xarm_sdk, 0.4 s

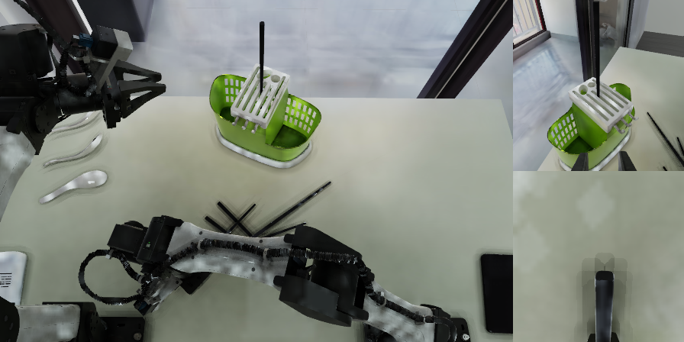R 128 127 13, 5 -5 -100, 68 73 0, 7. L 366 160 317, 36 -89 -26, -93 -38 0, 20. Camera -21 2 840, 41 -1 -91, 0 -100 1
right.set_servo_cartesian([127.9, 127.3, 13.4, -179.9, 3.8, 137.2])
right.set_gripper_position(61)
left.set_servo_cartesian([365.7, 159.9, 317.0, 179.8, -75.0, -67.6])
left.set_gripper_position(182)

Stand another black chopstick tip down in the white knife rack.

right.set_servo_cartesian([131.5, 142.9, 70.3, -189.5, -5.9, 132.7])
right.set_gripper_position(0)
left.set_servo_cartesian([365.7, 159.9, 317.1, 179.9, -75.1, -67.8])
left.set_gripper_position(190)
